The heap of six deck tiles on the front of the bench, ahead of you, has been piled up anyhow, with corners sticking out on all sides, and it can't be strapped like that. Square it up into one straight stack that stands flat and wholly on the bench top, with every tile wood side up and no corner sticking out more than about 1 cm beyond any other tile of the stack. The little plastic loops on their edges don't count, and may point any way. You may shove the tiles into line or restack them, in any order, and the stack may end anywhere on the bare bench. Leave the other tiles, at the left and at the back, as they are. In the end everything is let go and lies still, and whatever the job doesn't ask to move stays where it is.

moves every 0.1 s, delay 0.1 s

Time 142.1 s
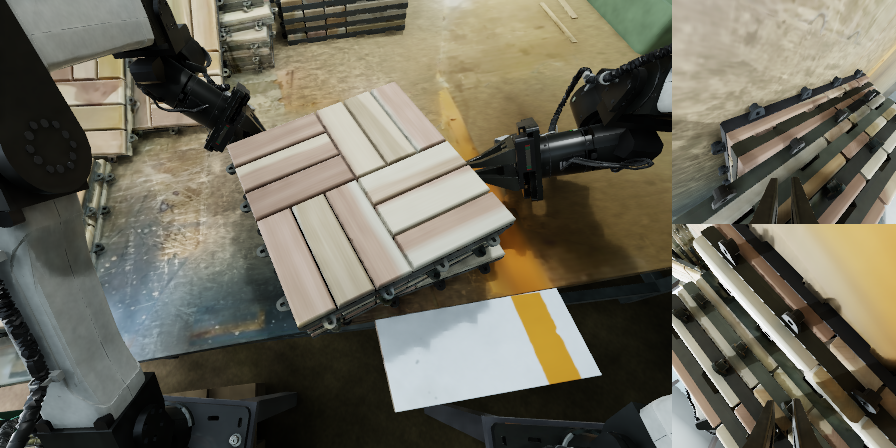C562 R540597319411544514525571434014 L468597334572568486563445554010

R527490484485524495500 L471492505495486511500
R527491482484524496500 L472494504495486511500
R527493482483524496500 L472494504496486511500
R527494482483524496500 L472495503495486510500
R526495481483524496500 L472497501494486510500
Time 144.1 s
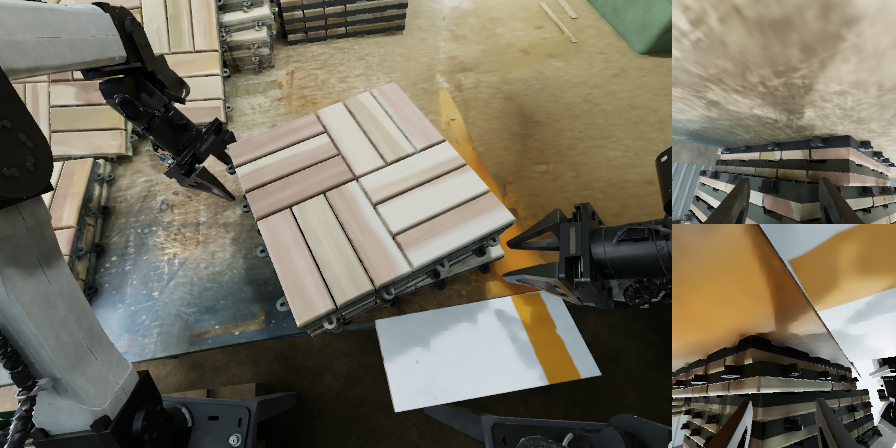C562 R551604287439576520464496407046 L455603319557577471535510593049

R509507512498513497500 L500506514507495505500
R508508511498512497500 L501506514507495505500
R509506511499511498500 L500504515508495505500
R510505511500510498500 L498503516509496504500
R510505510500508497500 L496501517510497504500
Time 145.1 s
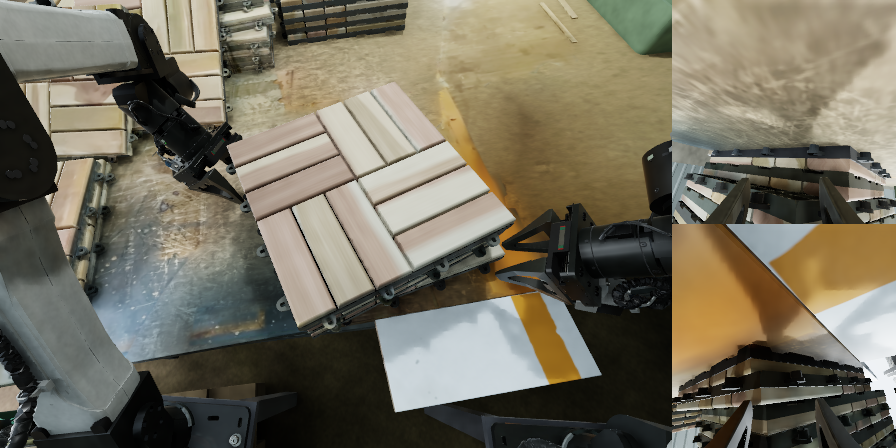C562 R550605287440578521457491410046 L457604320556579474530510595049

R510505509502506497500 L497503509505499502500
R510505509502506497500 L498504506
R510505509502506497500 L498503503
R510505509502506497500 L499502501
R510505509502506497500
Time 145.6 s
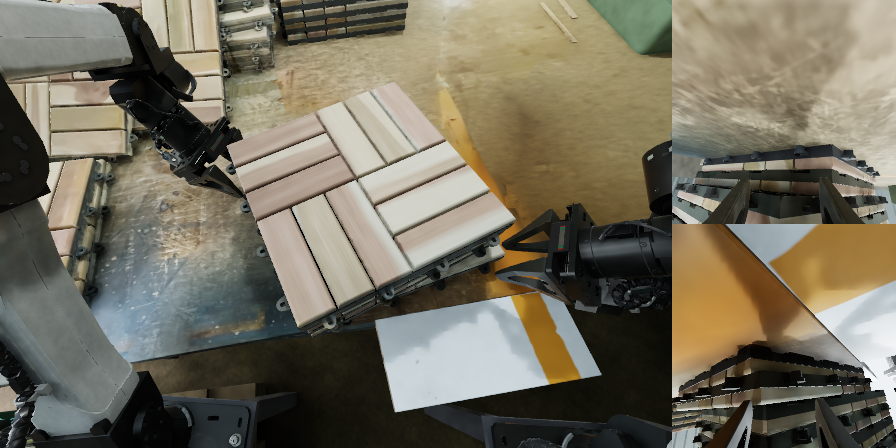C562 R550605287440578521457491410046 L456605323554581478529506595049

R510505509502506497500
R510505509502506497500
R514499509502506497500 L505501501501501499500
R518494509502506497500 L509501503502503499500
R521496514503508496500 L513500505503502497500
R523498518504510495500 L517498506504503496500
R521500518504510495500 L520496508505502493500
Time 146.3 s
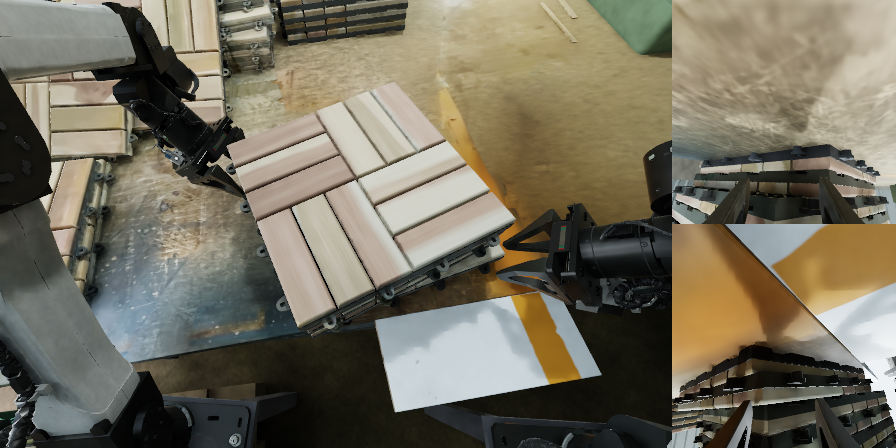C562 R551605288441578521456491410046 L458605323553582479531504595049

R518503518504509496500 L523492510505501490500
R515504516504509497500 L525490511506500488500
R513505514503508498500 L528487513506500486500
R512504511502508498500 L532488517507501485500
R513503510501508498500 L537488521507501484500
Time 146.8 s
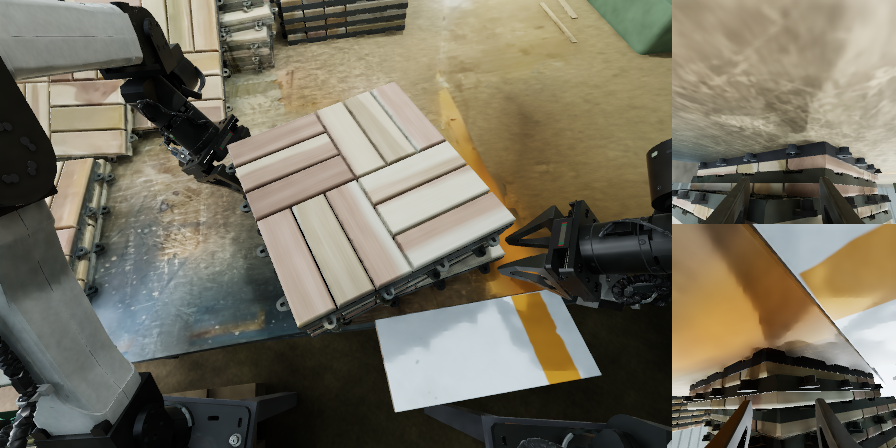C562 R552606290443579524455495411046 L459605324554582479532503595049

R513502509501508498500 L540490524507503484500
R513502509501507498500 L544491528507504484500
R512502509501507499500 L545491526506504484500
R510502507501506499500 L543492521504503484500
R508501505501505499500 L542492518503503485500
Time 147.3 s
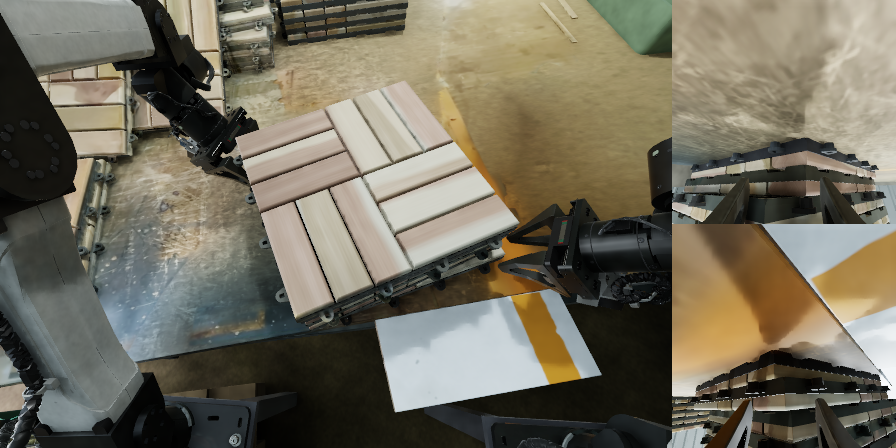C562 R554607291445579527451496413046 L463605328553582480536500593050

R505500503 L542493516502503485500
R502500501 L543493515502503485500
L544493515502503485500
L545493515502504484500
L546493514502504484500
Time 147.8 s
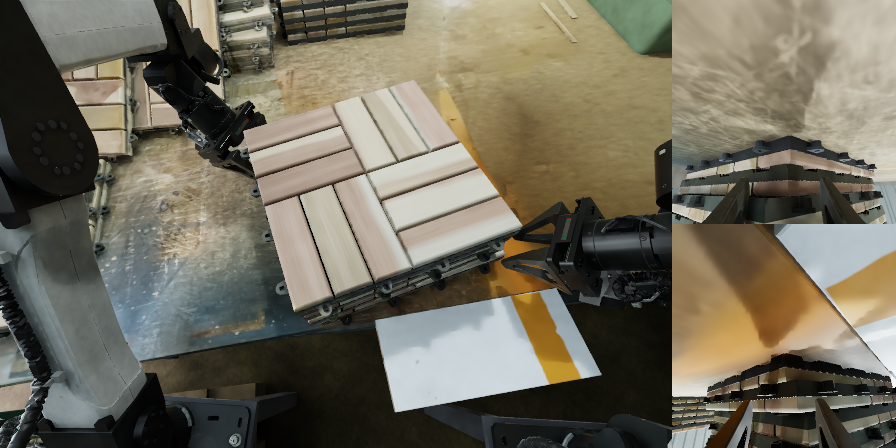C562 R555607292446579529449496414046 L465605332553582479539499592050

L547493512501504484500
L547494510501504485500
L545494508500503485500
L545495506499503485500
L546495506499503484500
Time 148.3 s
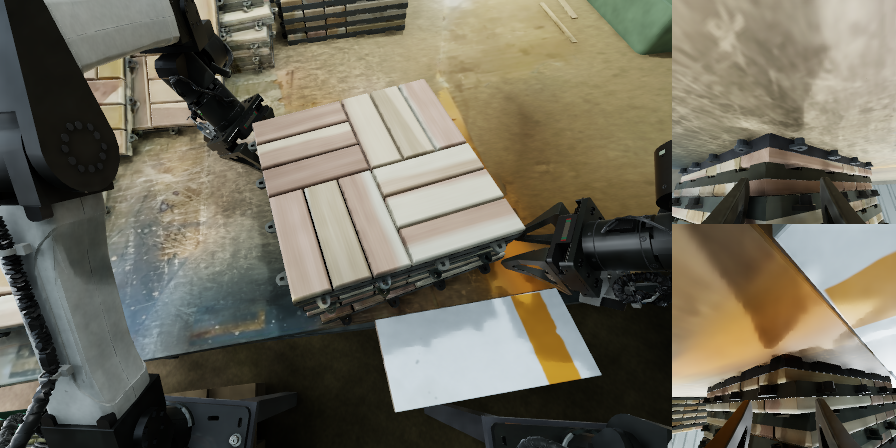C562 R555607292446579528449496414046 L467605334552583479541498591050

L546495505499503484500
L546495504499504484500
L547495504498504484500
L546495503498503484500
L545495503499503484500
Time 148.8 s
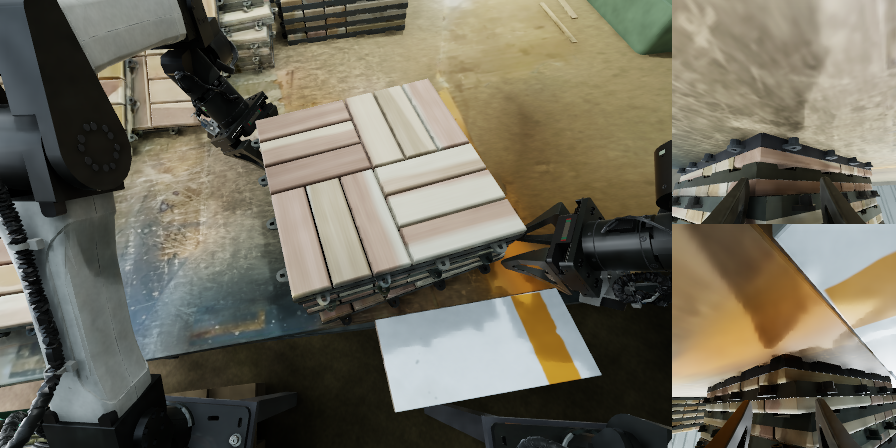C562 R555607292446579528449496414046 L468605335551583477543499590050

L545495503500503484500
L545495503500502484500
L545495503500502484500
L545495503500502484500
L545495503500502484500
L545495503500502484500
L530497502500502489500
L515498500500501495500
L512498500500501496500
L503500498498497497488
L494501495497494499488
R500500499500499500500 L494501492497491499482
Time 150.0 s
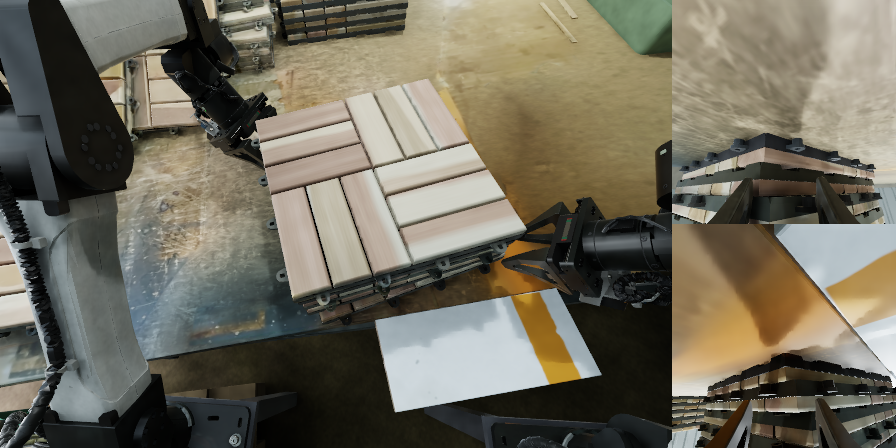C562 R555607292446579529449496414046 L468606334550583475542502591039

R500500498499498499500 L496498491498490498488
R500501498499497499496 L502492494500492497494
R499501497499497498500 L507490493498495496500
R499501498499496498495 L509490491496497495500
R498501498499496497500 L510490489495498495500
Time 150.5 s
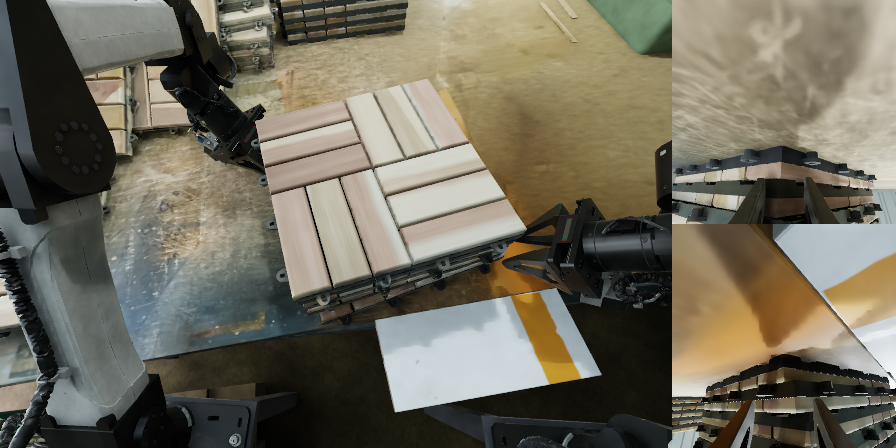C562 R555607292447580528450497414042 L467608331551583477536503593027

R498501499499496497500 L510490489495498494500
R497501500499496497500 L509490488494498494500
R495500500499496497495 L509490487494499495500
R495500500498495497495 L509490485493499495500
R495500501498496497495 L514488478489499493500
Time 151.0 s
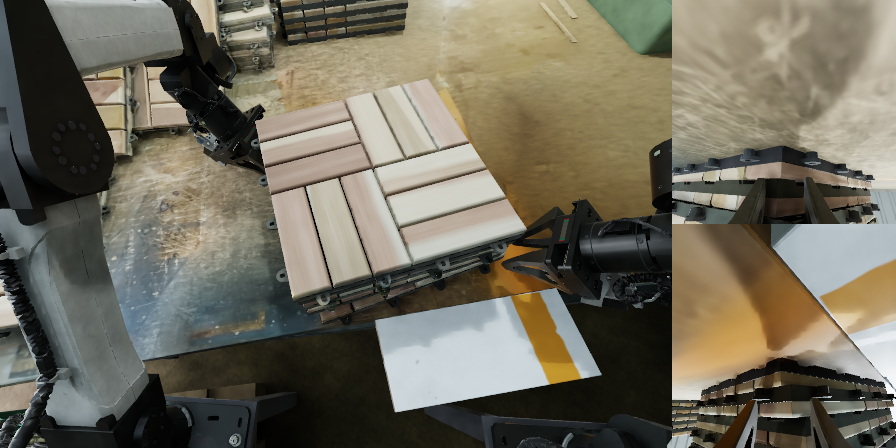C562 R554608291448581526452497412036 L467608331552583478535504594027

R495499502499496497500 L519486472486500491500
R496498503499497498500 L519486472486500491500
R496498504499497498500 L523484467484500490500
R495498505499498498500 L526482463482500489500
R495498506499498498500 L527481461481500489500
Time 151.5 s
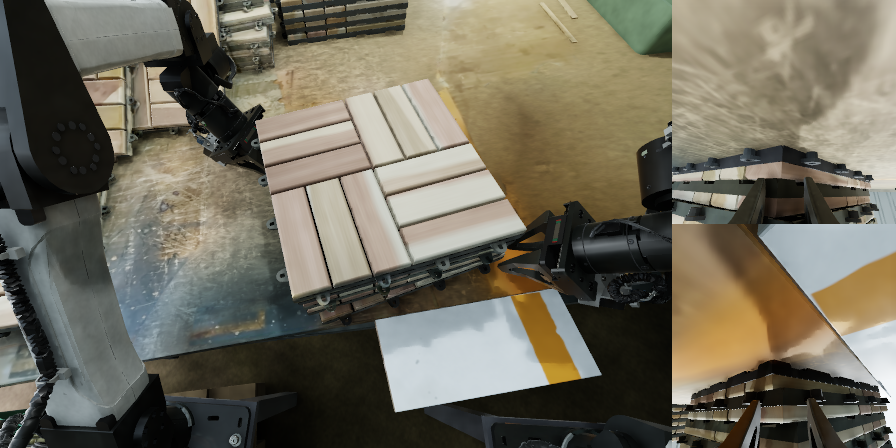C562 R553609290449583523455497411034 L467608331552583478534504594027

R497498506 L529481459480501488500
R499497506 L530480456479501488500
R500497507 L531480455479501488500
R500497507 L532480453479501488500
R499497506 L533479451478501488500
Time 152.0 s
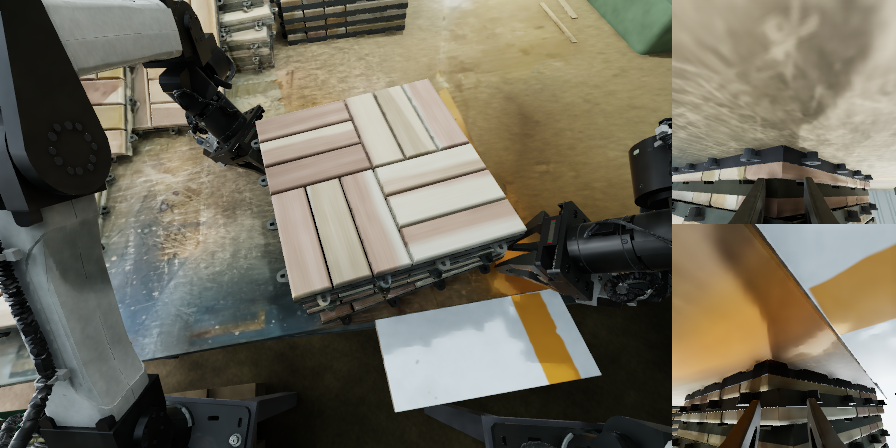C562 R552608290449583523456498410034 L468608331552582478533504594027

R499499504 L533480450479502488500
L533480451480502489500
L532480453480503489500
L532480456480503489500
L532480456480503489500
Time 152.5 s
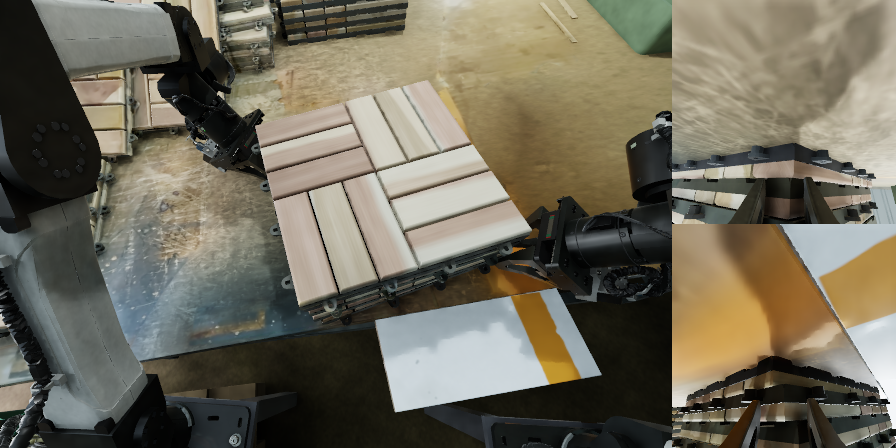C562 R552608291450584522456497410034 L468608329554582478532504595027

L532480456480503489500
L532480456480503489500
L532480456480504489500
L532480456480504489500
L532480456480503489500
L532480456480503489500
R500499500500501498500 L523485468485503492500
R500499500500503496500 L514491479490502495500
R500499499499504496500 L510493486493501497500
R501499499500506495500 L502490494497502499500
R502498499500508493500 L494487503501503501500
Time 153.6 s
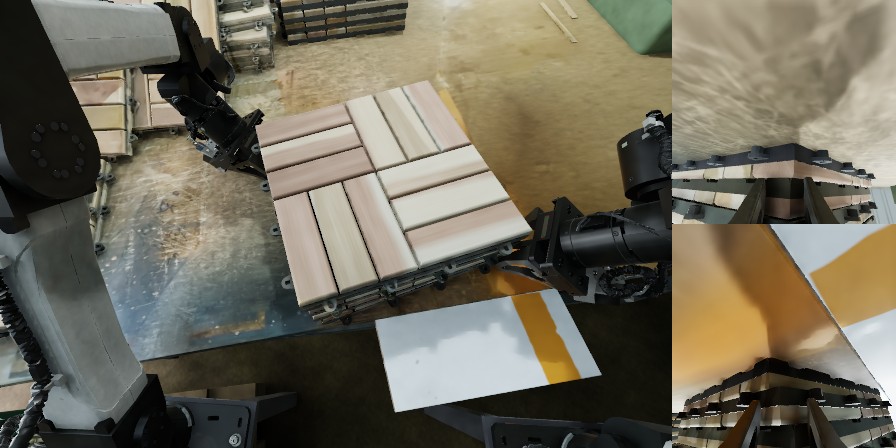C562 R551609291452585520454495411034 L468608329554582479531504595027

R501498499501507494500 L493476504502505502500
R500499499501505497500 L492468505504507502500
R499499499501504499500 L498474500502506501500
R498500500 L502483495500504500500
R497499501503501501500 L507490489497503498500
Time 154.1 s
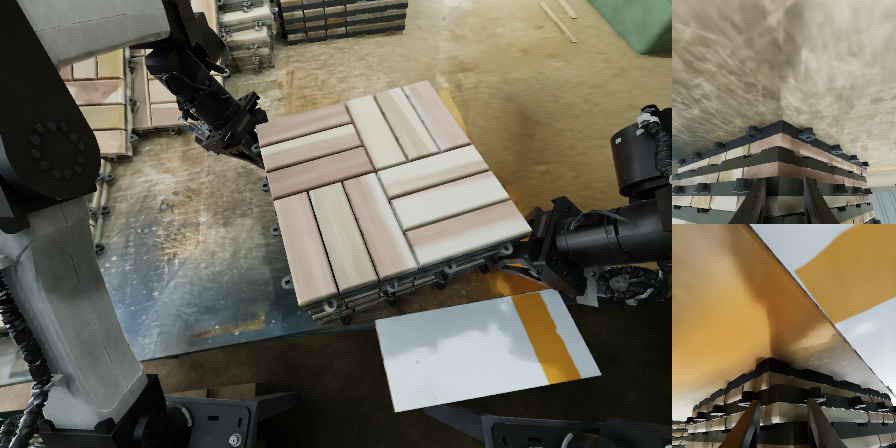C562 R552608290458588521449496414034 L467602332550584480535501594027

R496498501503500502500 L510491487496503497500
R494497502504499502500 L510490487496503496500
R493496503505499503500 L512490487495503495500
R491495505506499504500 L512489486495503495500
R489493507507498506500 L513489486495502494500
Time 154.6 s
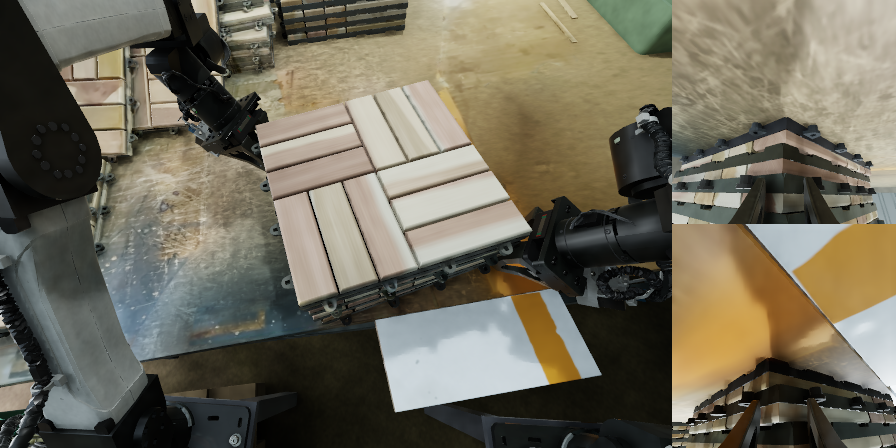C562 R552608290458589521449496414034 L467601330550584478536503593027

R486491508508497507500 L519486483493502492500
R484490509509497508500 L525484478491503490500
R484490510509497508500 L525484478491503489500
R483489510509496509500 L529482475489503488500
R482488511510496510500 L533480472487502487500
R481487511510496510500 L535478469486502486500
R481487511510496510500 L535478469486502485500
